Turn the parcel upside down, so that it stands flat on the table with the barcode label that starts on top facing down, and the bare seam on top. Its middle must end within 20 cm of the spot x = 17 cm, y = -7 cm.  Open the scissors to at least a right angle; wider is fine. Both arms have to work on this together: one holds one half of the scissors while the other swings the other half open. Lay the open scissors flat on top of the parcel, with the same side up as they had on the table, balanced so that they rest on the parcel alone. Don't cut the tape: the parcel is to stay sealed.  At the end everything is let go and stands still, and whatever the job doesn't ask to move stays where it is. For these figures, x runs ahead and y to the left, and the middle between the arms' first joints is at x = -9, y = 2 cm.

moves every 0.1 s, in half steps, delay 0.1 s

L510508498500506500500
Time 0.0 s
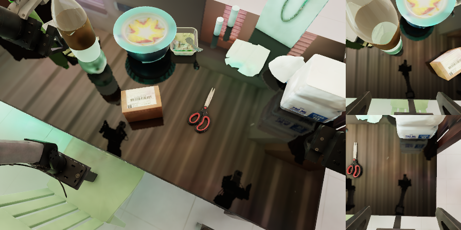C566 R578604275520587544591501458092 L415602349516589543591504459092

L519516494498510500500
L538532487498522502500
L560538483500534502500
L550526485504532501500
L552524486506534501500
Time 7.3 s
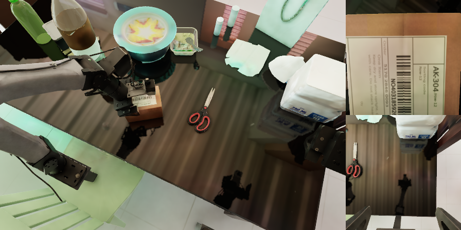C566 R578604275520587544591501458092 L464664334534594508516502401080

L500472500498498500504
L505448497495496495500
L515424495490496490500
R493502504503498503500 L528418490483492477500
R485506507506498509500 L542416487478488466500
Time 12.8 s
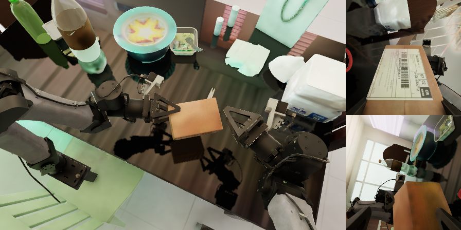C566 R532622305437508577528595513092 L502635312599508494507403478080

R486506483474506514500 L493448541493440479490
R487514495474508514500 L492444547493438477490
R487518507476510512500 L489436550494436473490
R480516511476506513500 L486430558493432471490
R472514510478500513500 L484426567493430471490
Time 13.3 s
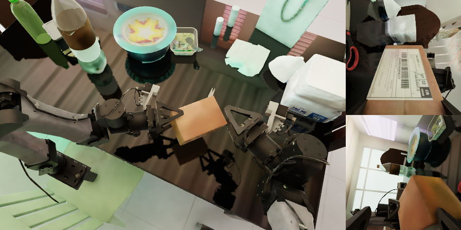C566 R532622306443512582525597502092 L504638309598511516514402488080

R466512503479494515500 L481422572495434470490
R459512501479488517500 L480420574497438470490
R454516498478486519500 L481420578497440470490
R450518497478484519500 L481420580497438470490
R451516492480482519500 L483418582497442470490
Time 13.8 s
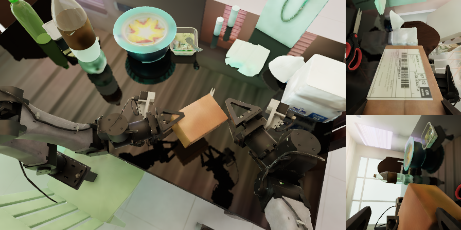C566 R533623310452516586524597496092 L504638308594512533515401494080

R448514489482480518500 L483416582499444467490
R448512487484478518500 L487416579499448467490
R470506492488484511500 L490426557500462471490
R493504497493494506500 L493442541501474477490
R498500500495496503500 L494446530502482481490
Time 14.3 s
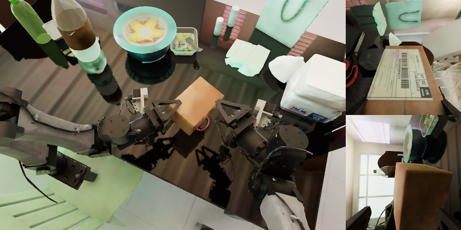C566 R526625309444518581517598490092 L502634316584508553510401499080

R500496502 L499448525504488481490
R500496502 L500448520504490481490
R500492502 L502448518504492481490
R503490503 L502452516502492483490
R502494502 L499464513503496487490
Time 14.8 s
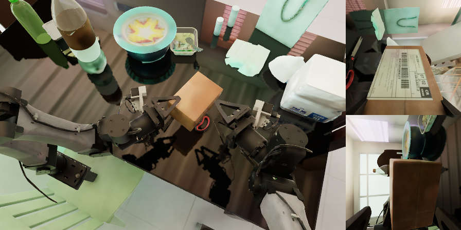C566 R526625309442519580516598488092 L502631318582505557506400499080

R502496502 L497478507502498491490
L497488505
L497494505
L498498502
hold
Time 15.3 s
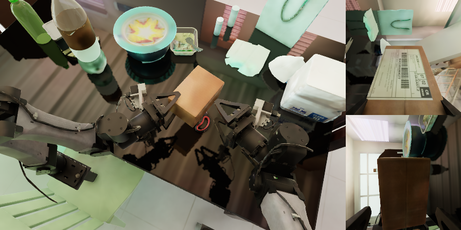C566 R526625309442519579515598488092 L502628319582500558501400498080

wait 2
R497498507501504496500
R495498513499508494500
R491500525499510494500
R487502532499510494500
R491516533499510496500
R498524529500510498500
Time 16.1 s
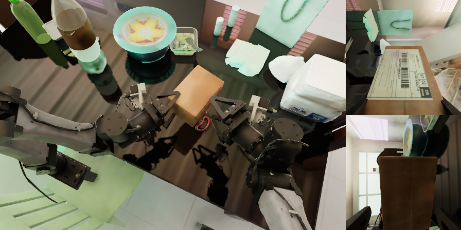C566 R522624311442520579517598487092 L502628319581500558501400498080

R502522526502510498500
R501514524505510497500
R494506528508510498500
R491506533506508501500
R487502536510508510500
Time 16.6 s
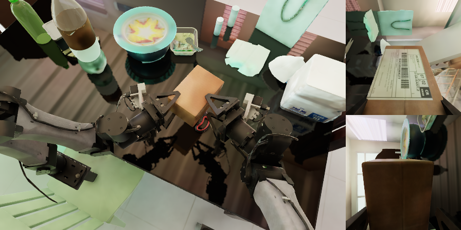C566 R520628315442521579517598487092 L502628319581500558502400498080

R489498535513508513500
R491492533516510517500
R497492523513510513500 L500496498
R498490517515510513500 L500496498
R499490515515510513500 L500496498
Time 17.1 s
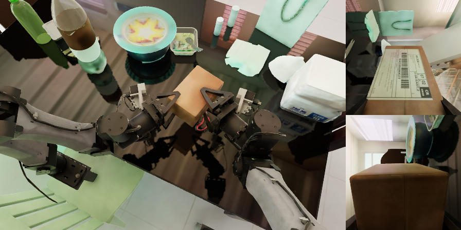C566 R517628321440513579510599492092 L502628319581501558502400498080

R495492513515510513500
R495492513516508515500
R496490511515508513500
R501492506512508510491
R502492502510510506491
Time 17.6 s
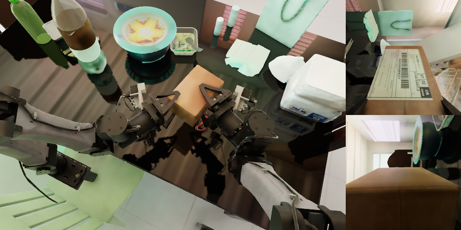C566 R515627324440504580502600497090 L502628319581500558501400498080

R504496499507510505482
R504500499505510503482
R506500499503508503482 L500506500
R506502499503508503491 L500506500
R504500499503508503491 L500506500
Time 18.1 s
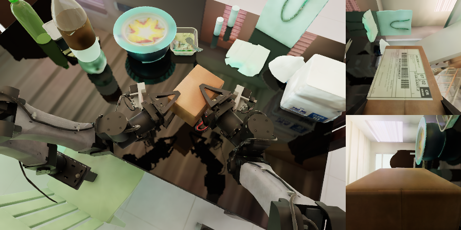C566 R515627324440501580501600500084 L502627319582499558501400497080

R502500502502506502491 L498506502
R503500503 L498504502
R503498503 L498504502
R503498503
R503498503 L498502502
